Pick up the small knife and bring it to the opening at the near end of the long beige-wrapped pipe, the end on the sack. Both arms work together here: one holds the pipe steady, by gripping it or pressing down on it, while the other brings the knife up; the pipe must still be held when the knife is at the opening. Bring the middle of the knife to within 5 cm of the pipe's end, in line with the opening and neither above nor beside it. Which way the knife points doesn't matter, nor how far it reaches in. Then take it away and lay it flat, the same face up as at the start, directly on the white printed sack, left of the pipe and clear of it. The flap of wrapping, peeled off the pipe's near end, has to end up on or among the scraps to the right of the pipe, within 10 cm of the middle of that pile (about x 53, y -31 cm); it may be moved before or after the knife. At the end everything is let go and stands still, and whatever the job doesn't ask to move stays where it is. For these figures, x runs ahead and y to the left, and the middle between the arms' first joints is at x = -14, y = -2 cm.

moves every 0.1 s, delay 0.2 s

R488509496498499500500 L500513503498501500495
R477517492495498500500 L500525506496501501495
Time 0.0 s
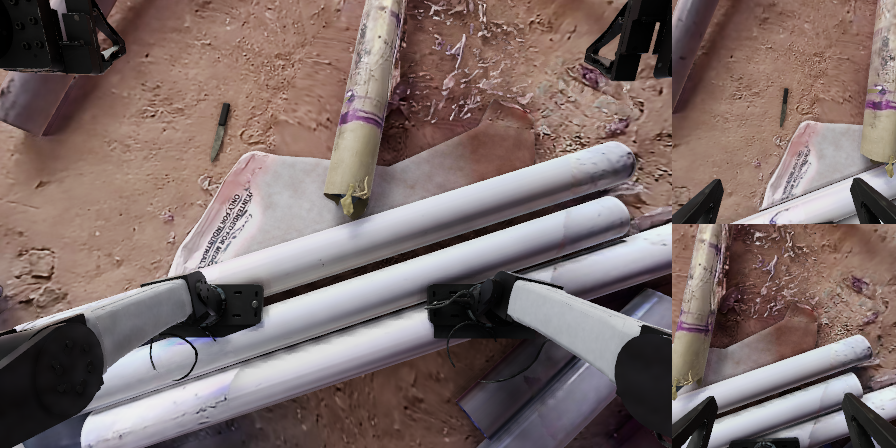C580 R581574308502588547600498499094 L434574312503588548600499495095

R467524488494498500491 L500536509494502501489
R467522486494500499491 L500537513496502502491
R469521486495502499495 L499534515497503502495
R471521487495503499494 L499535517497503502492
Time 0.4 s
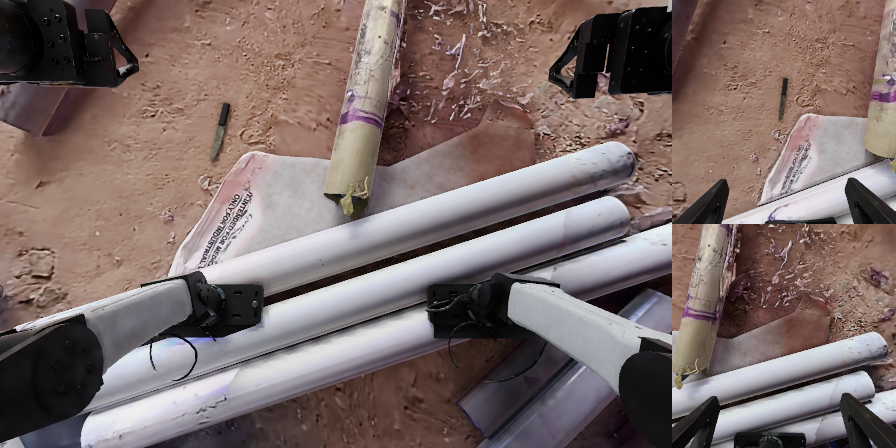C580 R572580306499591541600499505089 L434583312504591541600498495084

R471523488495503499494 L499535518497503502492
R471523488494503499500 L499538518497503502495
R471522488495503499494 L499539517496503502492
R471522488495503499494 L499538517496503503492
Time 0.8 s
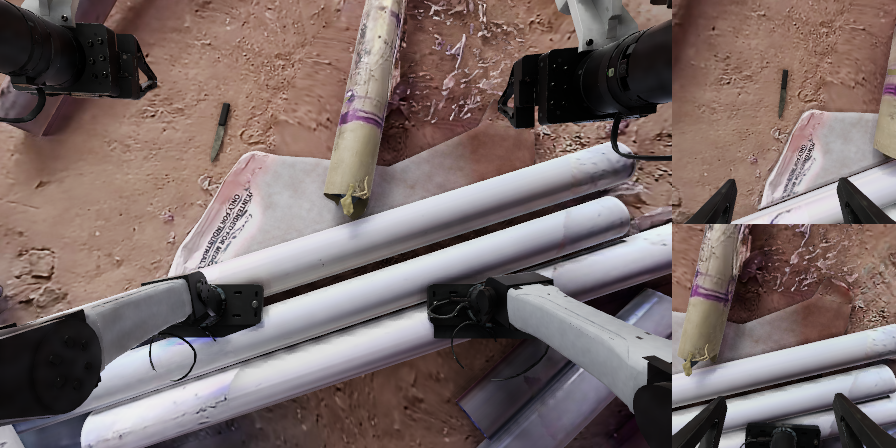C580 R560589302499594534600498510081 L435595315504594535600498493075

R471523488495503498500 L500538517496503503495
R471524489494504498494 L500539517496504502491
R471525490494504498494 L499540516496503502492
R471527490493504498500 L499539516496503502500
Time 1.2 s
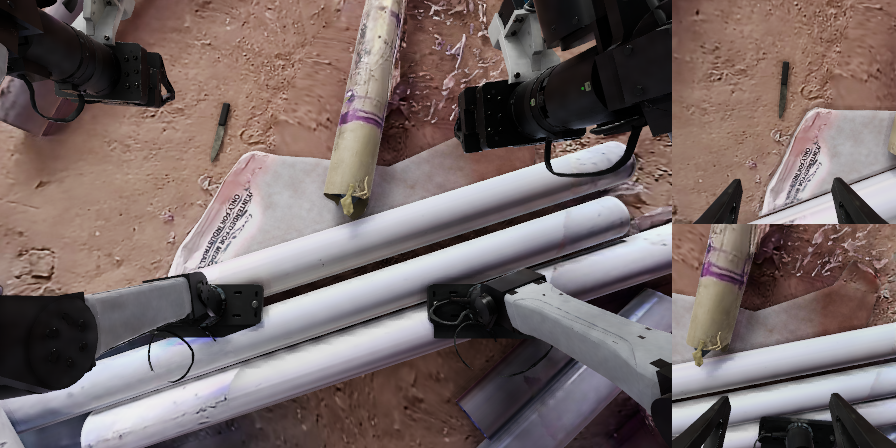C580 R548597297498596527599498513073 L435609319504596527600499490063

R471527489493503498494 L500540515496503502492
R470526489493503498494 L500540515495504502492
R470526489493502498500 L500541514495504502495
R469527489493502499494 L500541514495503502492
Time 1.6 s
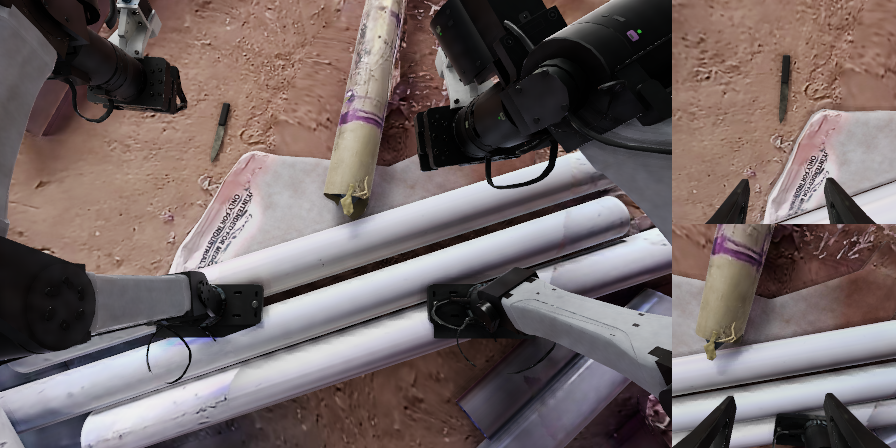C580 R538604294499598520599498515066 L435620322503598521599499489054

R468527488493502499494 L500542512495503502492
R467527487492502499500 L500541512495503502495
R466527486492501499494 L500542510494503502495
R467527486491501499494 L500543508494504502495
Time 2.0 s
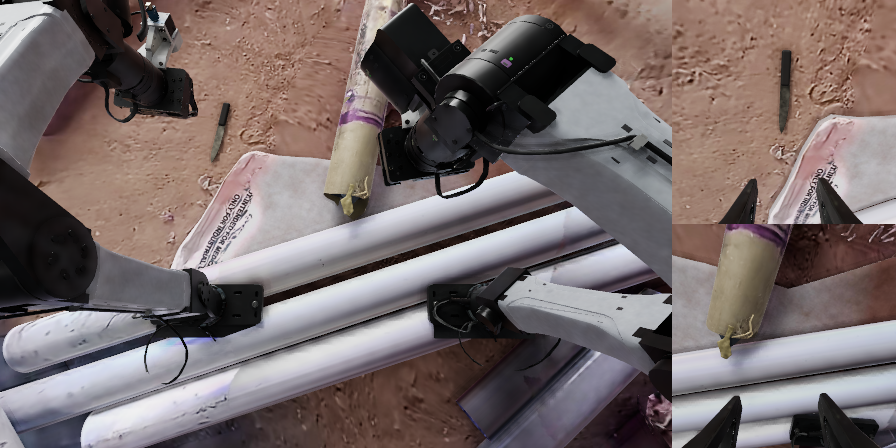C580 R527613291501599514599497517059 L435633325503599515599499487045

R467527485491501499500 L501543506494504502500
R469529485491501500494 L501544503494503501500
R471529487493501500495 L501542502494503501500
R476526489494501500500 L500539500495503501500
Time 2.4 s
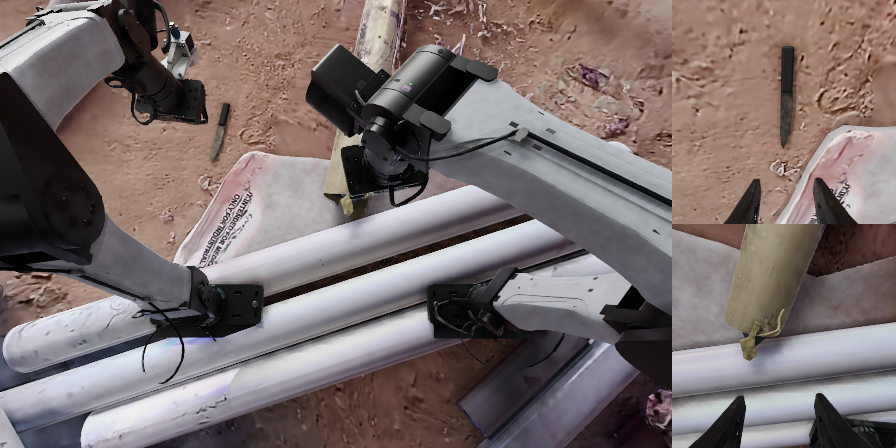C580 R516622287502600506598497519052 L435646328502600508599499484040

R482522490494501500500 L501531499496503501500
R490521492495501499500 L501525498496503501500
R497519494497501499500 L501521498497502501500
R501519494498501498500 L501519497496502501500
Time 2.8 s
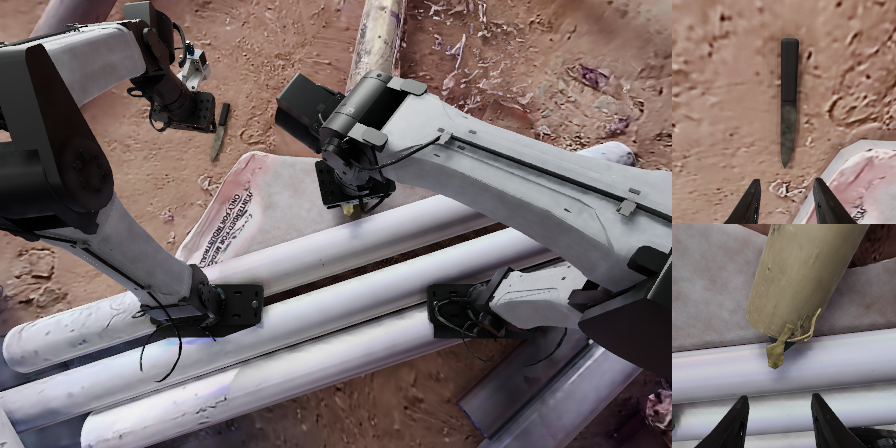C580 R508629285500600502598500520048 L434657329502600504598499483040

R502516495498501498500 L501517496496502501500
R501514495 L502515495496502501500
R501513496498500498500 L502514496497502500500
R502513495498500498500 L502513496497502500500
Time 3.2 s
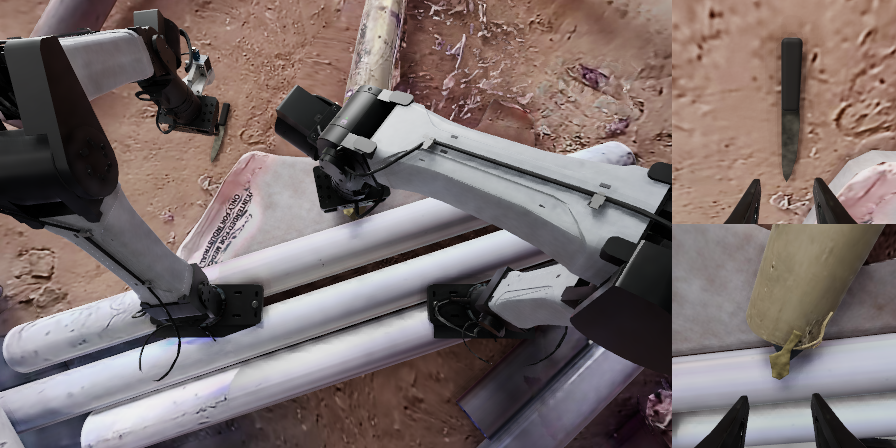C580 R507634285499600501598500519048 L434662329501600502598499482040

R503514495497500497500 L502514495496502500500
R503512494497500497500 L502513493496501500500
R503509494497500497500 L502510493496501500500
R504506494497500497500 L502507494497501500500
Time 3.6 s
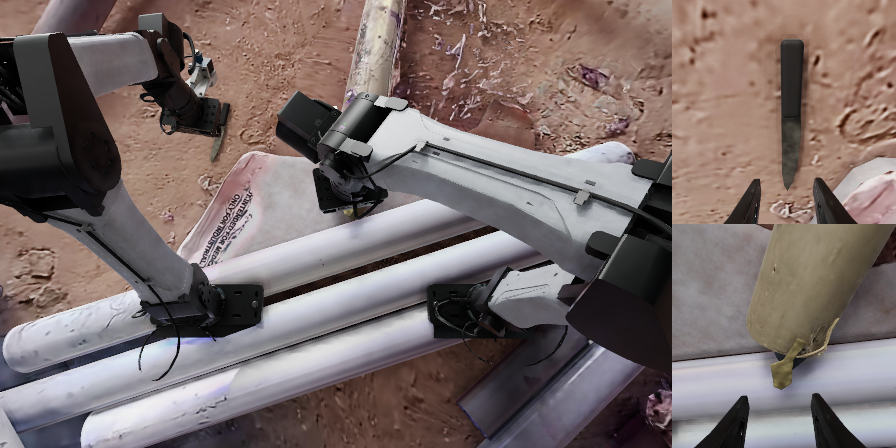C580 R507637285499600501598501519048 L434664330501600502598499481040

R504504494497500497500 L502506494497501500500
R505504493497500497500 L502506493497501500500
R505503494498500497500 L502506493496501500500
R505502495498500498500 L502506493497501500500
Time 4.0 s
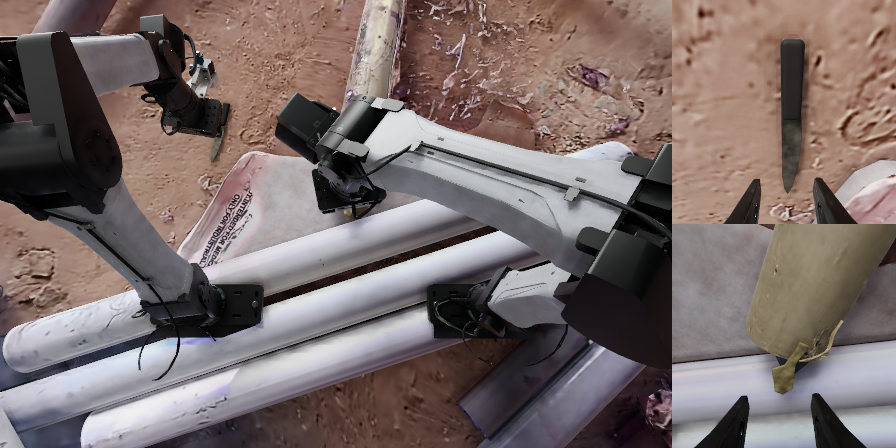C580 R506638285499600501598501519048 L434664330501600502598499481040

R504501496 L501504494497501500500
R503501498 L500501496
R502500499 L500500498
hold
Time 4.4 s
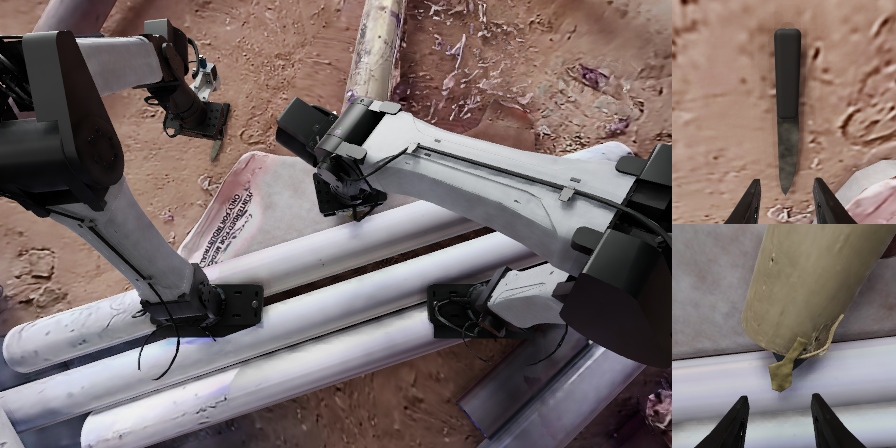C580 R507639284501600499598499519048 L435666329501600500598499481040

hold
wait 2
R500507498500501500500 L500507498
R501515496500502500500 L499515496500501500500
R500518497 L499519496
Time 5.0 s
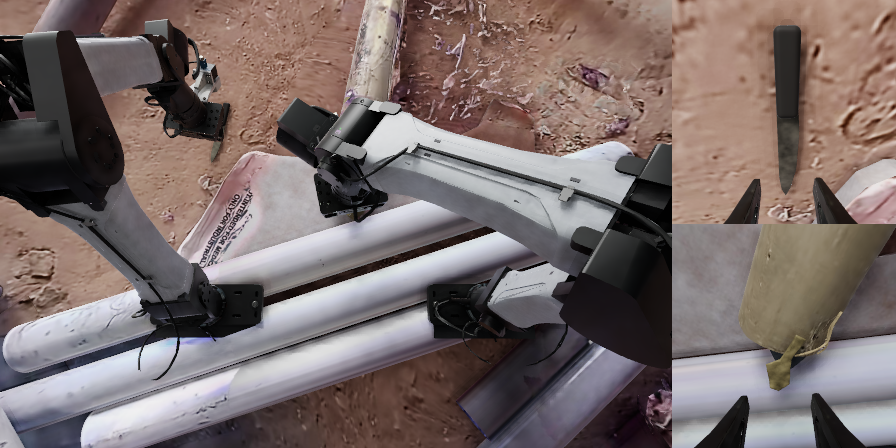C580 R508639283502600499598499519048 L435666328501600499598499480040

R496517500 L499519498
R492514503502501503500 L498515503
R492513504502500503500 L498513506503500501500
R493508503502500503500 L498509505503500501500
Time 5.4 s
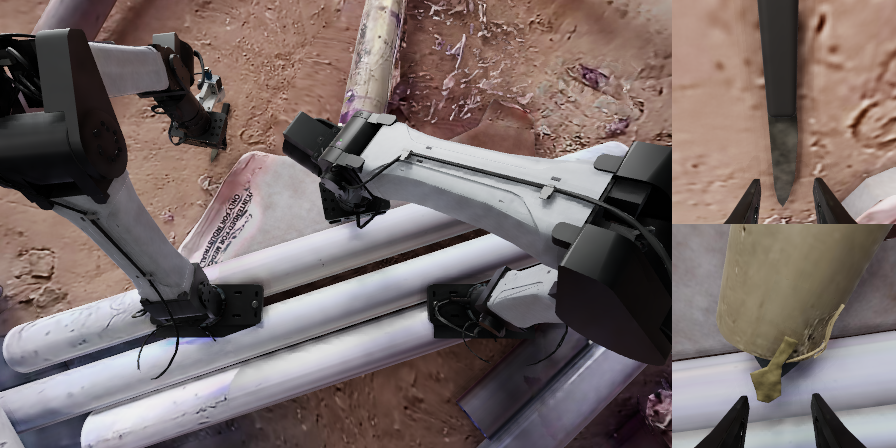C580 R510644281504600497598497517048 L435671326501600496598498479040

R493504503502500502500 L498505504
R494501503502500502494 L499503503503500500494
R494500503502500502494 L499503503503500500494
R495500503502500502489 L499503502502500500489
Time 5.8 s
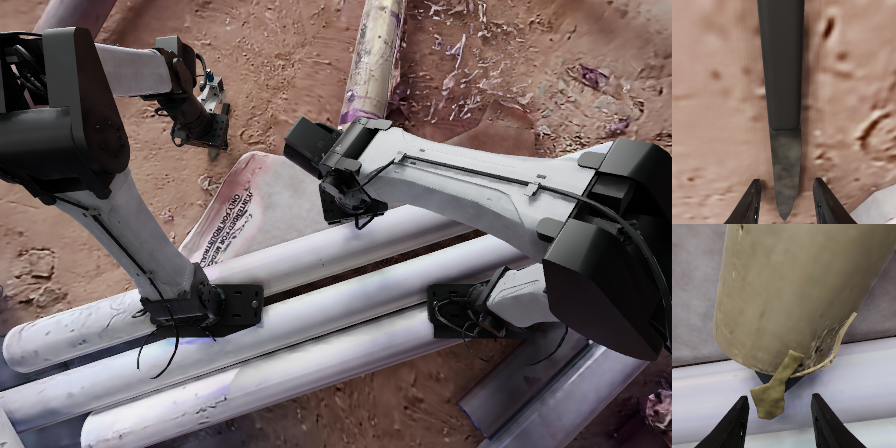C580 R509647282503600497599497517047 L435673326500600497598499479039

R495500503502499502489 L500503502502500499489
R496500502501499501489 L501503502502500499489
R498500501501499500489 L501503501501499499489
R499500501500500500489 L501503501501499499489
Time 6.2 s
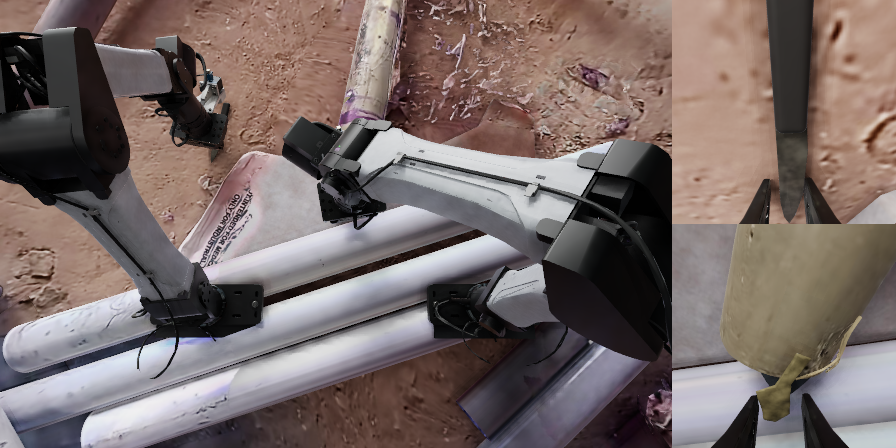C580 R508647282502600498599499517032 L434673327499600497598500479024

R500500501501500500489 L501503500501499499490
R500500501500500500489 L501503499500499499491
R500500501500500500489 L501503499500499499494
R500500501500500500494 L501503499500499499494
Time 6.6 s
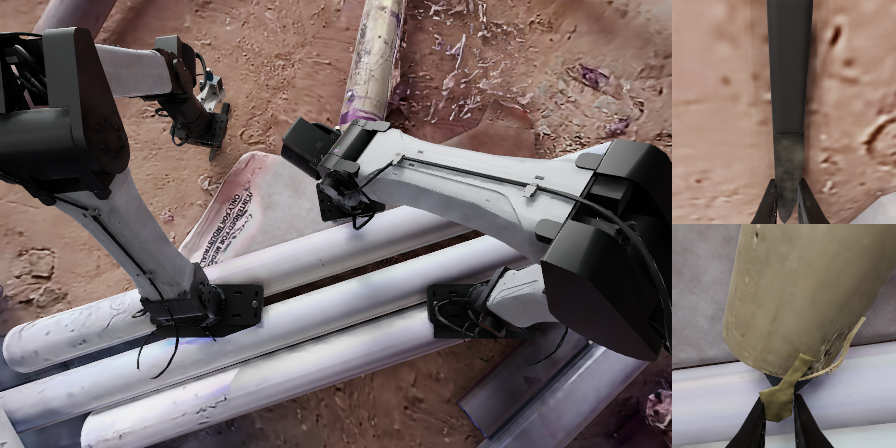C580 R508647282502600499599499517022 L434673327499600498598501479016

R500500501500500500494 L501503499500499499504
R500496502500500500494 L501494499
R500492502500500500504 L501486499
R500488503 L501478499
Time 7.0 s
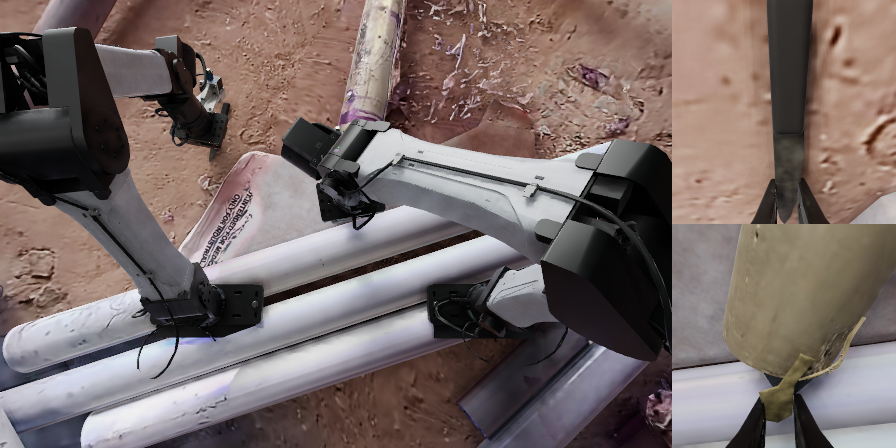C580 R508647282502600499599499517022 L434673327499600498598501479016

R500484504 L501470500
R500479505 L501462502
R500476507 L500456505503499499500
R500475509 L500462509504499499500
R500477510 L500471508504499499500
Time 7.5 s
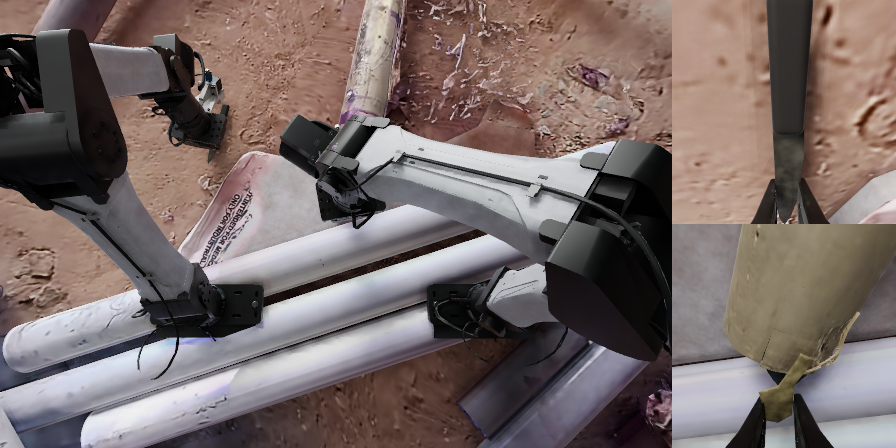C580 R508645282503600497598498517022 L434670325499600496598500479016

R500479512503500502500 L501480506
R503481509 L500483505
R504481507 L500483506
R504480508 L500483507503500500500
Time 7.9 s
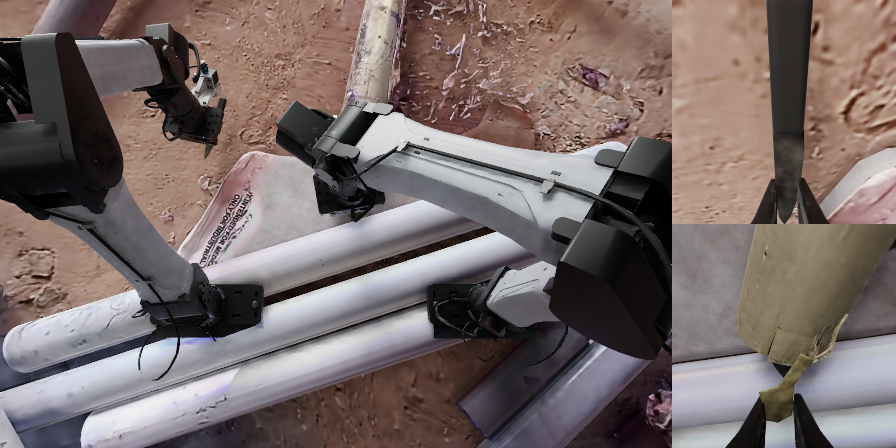C580 R507641284502600497599498517022 L434666326500600496598499479016

R503482507 L500484508503500500500
R503485506 L500488507503500500500
R503487504 L500494503
R504488504
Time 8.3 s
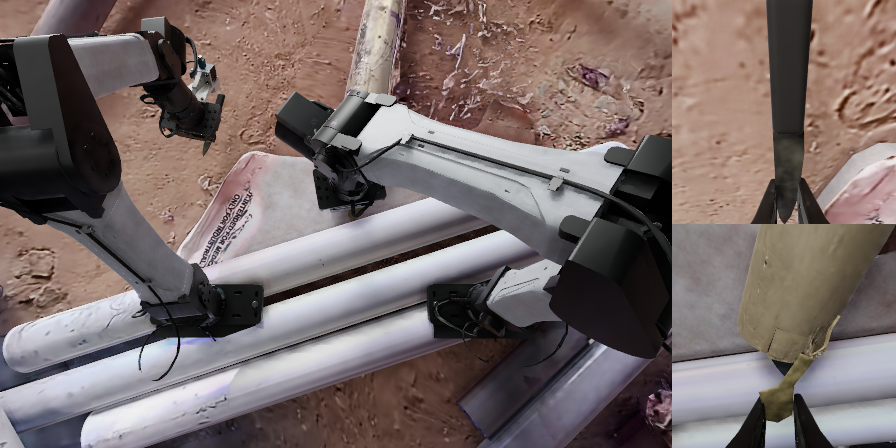C580 R507639285503600497599498517022 L435662327500600498598500479016

R503488504 L500502499
R502488505
R501489504
R501493503
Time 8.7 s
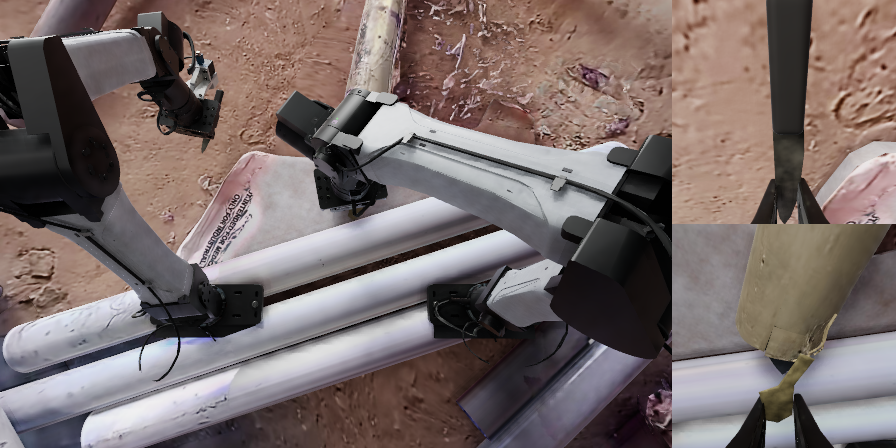C580 R508638285503600497598498517022 L435661327500600499598500479016

R501497501
hold
hold
hold
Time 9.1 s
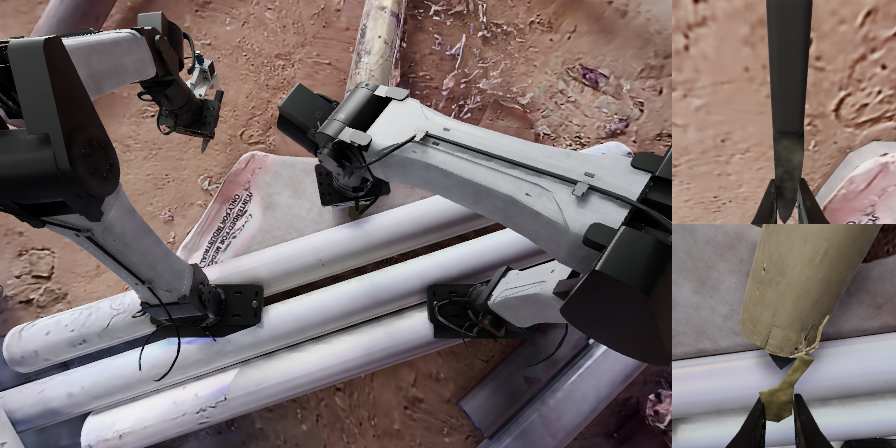C580 R508635286502600499598499518022 L435661327500600499598500479016

hold
R507501513502501501500
R515501526504502501500
R517501528504502501500
R518501532506501500500
R517501532506500500500
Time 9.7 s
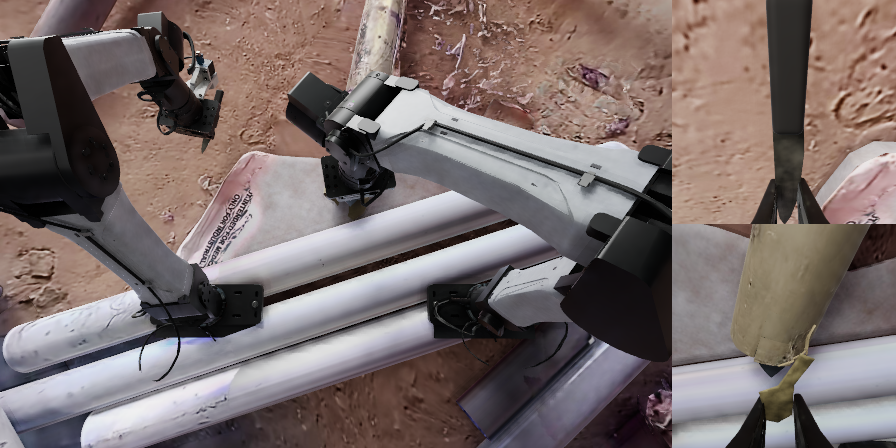C580 R511635290502600500599498515022 L435661327500600499598500479016

R520501538507501501500
R515501531506500501500
R514501533507500501500
R513501535507499501500
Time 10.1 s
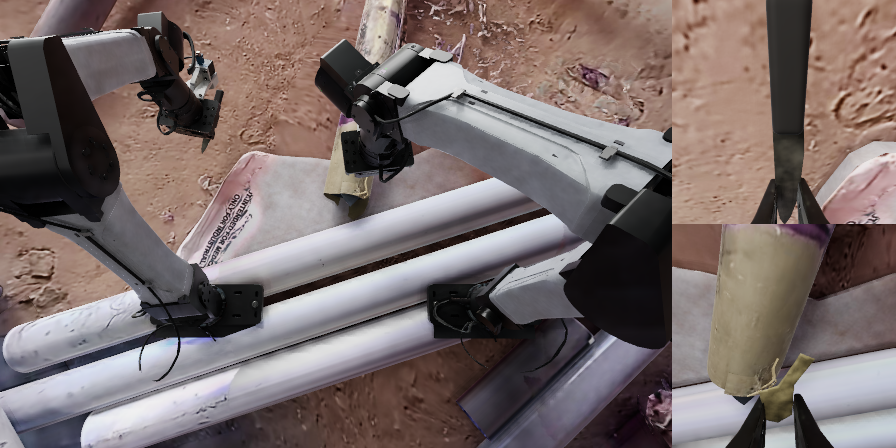C580 R519635300502600504599497511022 L435661327500600499598500479016

R516502541507500501500
R514503535506500501500
R513507534505500500500
R514509534505500500500
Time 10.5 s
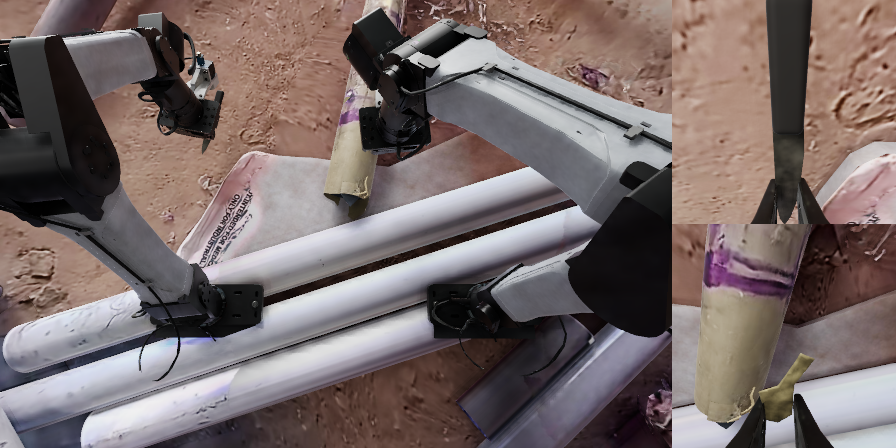C580 R525634310501599511600498508022 L435662327500600499598499479016

R518509541506501500500
R514508535506500500500
R513508536506500500500
R513509537506500500500
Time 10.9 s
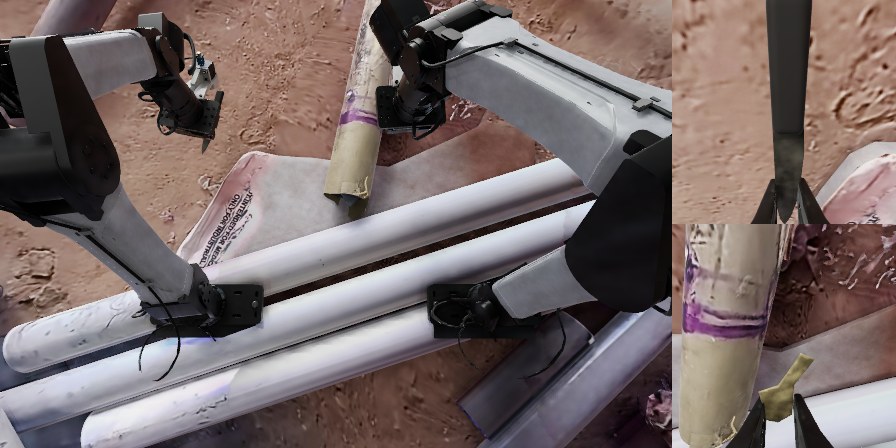C580 R532635320502599515600497505022 L435662327500600499598499479016

R517510543506501500500
R515510536505501500500
R514511536505500500500
R514512537506499501500
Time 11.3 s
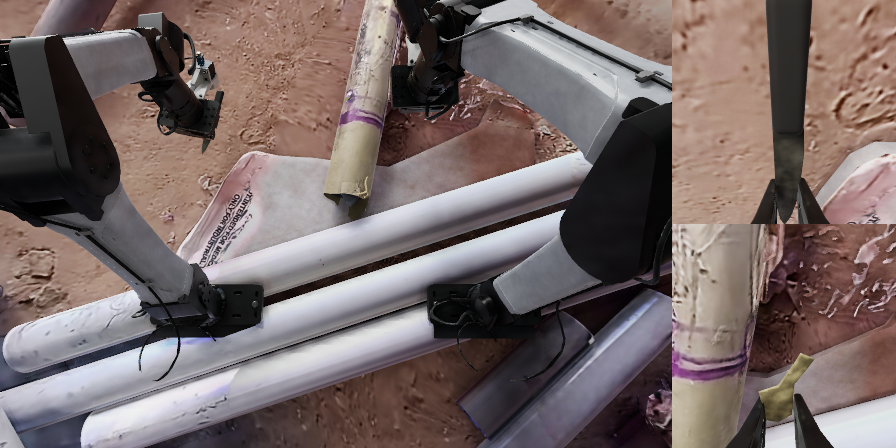C580 R538636330503598520600497503022 L435662327500600499598499479016

R517513542506500501500
R514512535505500501500
R513513536505500501500
R513514537506500501500
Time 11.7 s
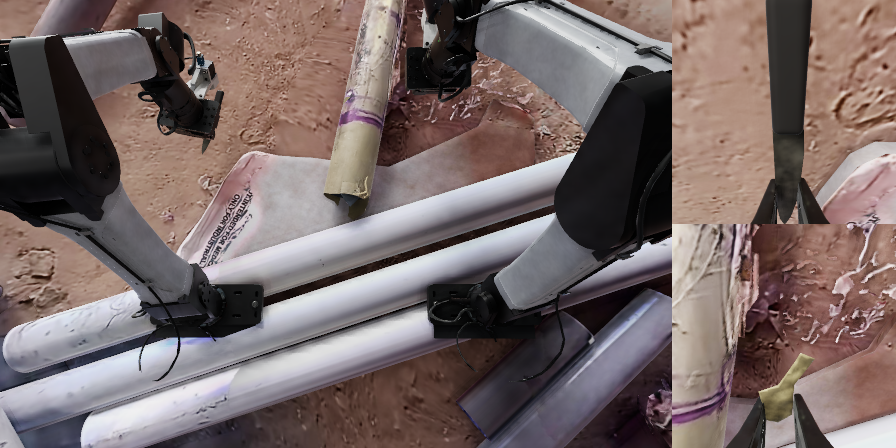C580 R545637340503597524600496500022 L435662327500600499598499479016

R516515543506500501500
R513515535505500501500
R513515536505500502500
R513515536506500502500
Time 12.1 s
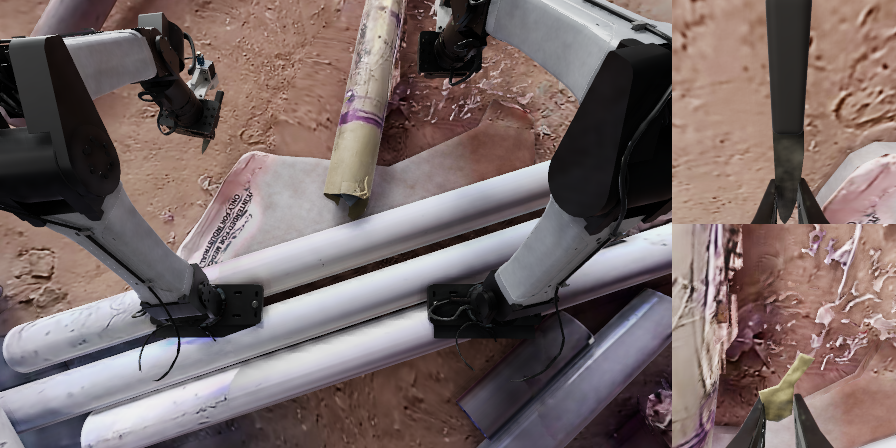C580 R551640350504596529600496498022 L435662327500600499598499479016

R516516543506501502500
R512516535505500502500
R512516535505500502500
R512517536505500503500
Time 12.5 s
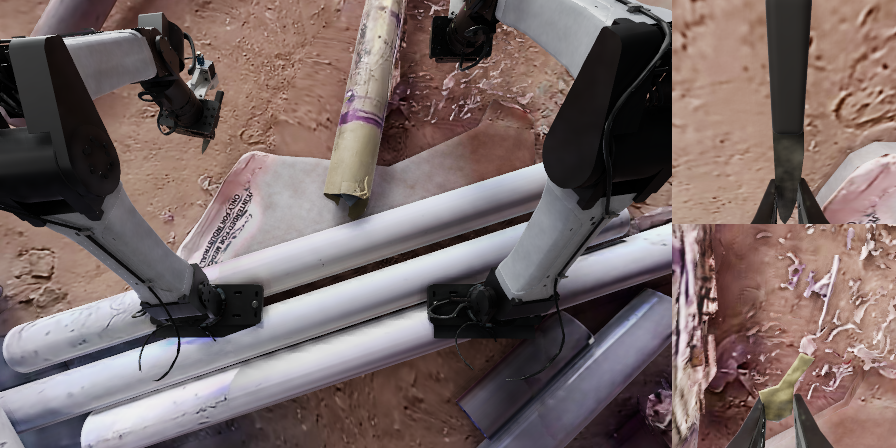C580 R558642360506594533600495495022 L435662327500600499598499479016

R515517543506500503500
R513517535505500503500
R513518533505500503500
R512518535505500503500
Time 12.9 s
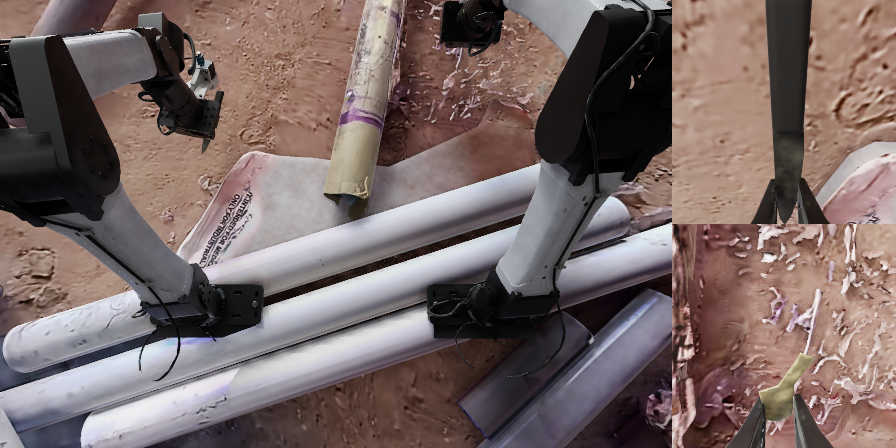C580 R565644370507593537600495493022 L435662327500600499598499479016

R514519542506500503500
R512519534505500503500
R512522532505500503500
R512523533505500503500
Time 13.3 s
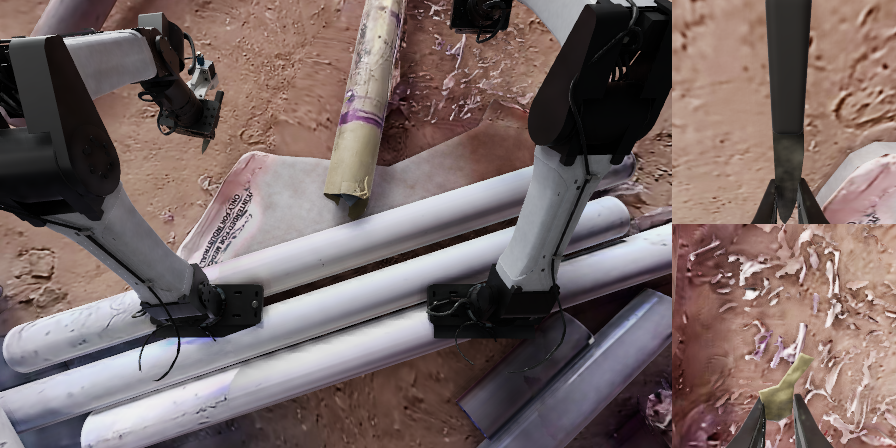C580 R572647382508590542599496490022 L435662327500600499598499479016

R514523541506500503500
R512530536504500503500
R509537528502499503500
R502543518
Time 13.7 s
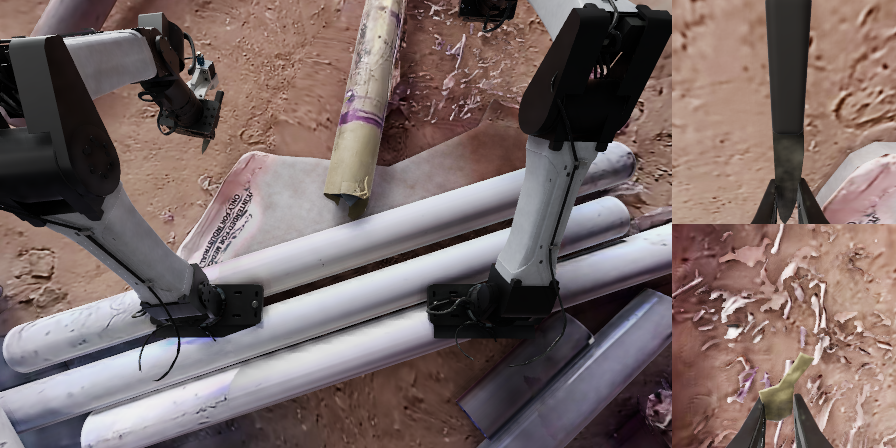C580 R577650392509588547599497488022 L435662327500600499598499479016

R496547513499498503500
R494547511499498503500
R494546512499498503500
R494534510501498502500
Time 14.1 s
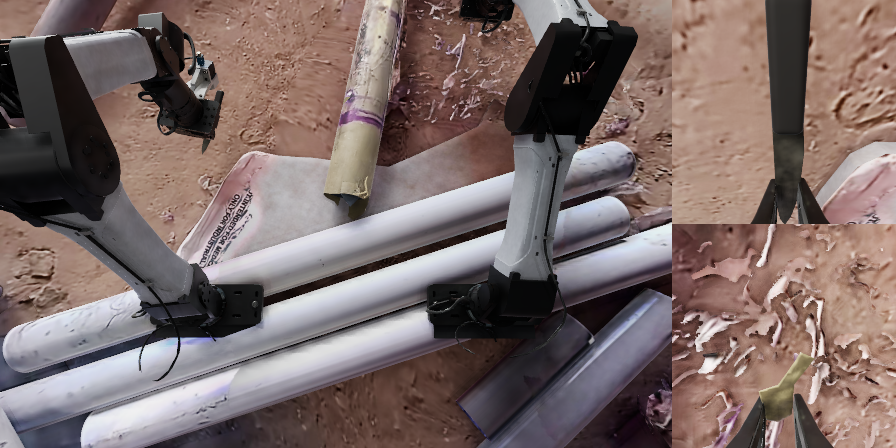C580 R581659397509588547599497487022 L435662327500600499598499479016

R494524506500498502500
R493516502500498503519
R494513503501499503519
R494514502500499503513
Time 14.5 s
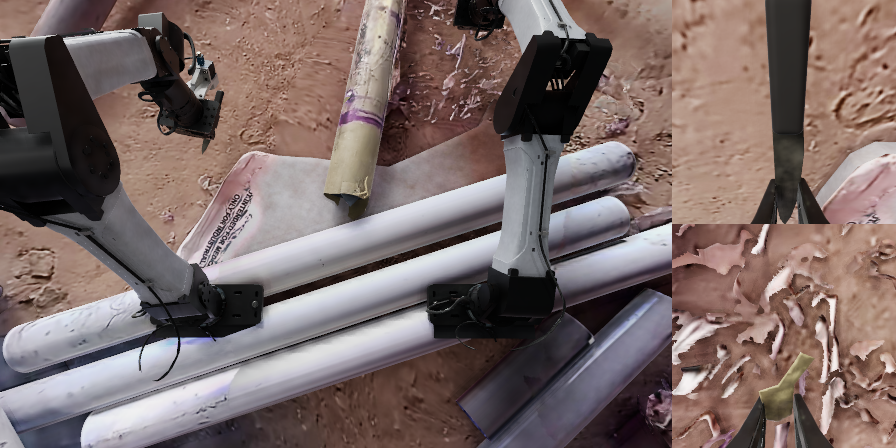C580 R581665399509588547599497487024 L435662327500600499598499479016

R494515502
R493499500
R492482498
R493472499
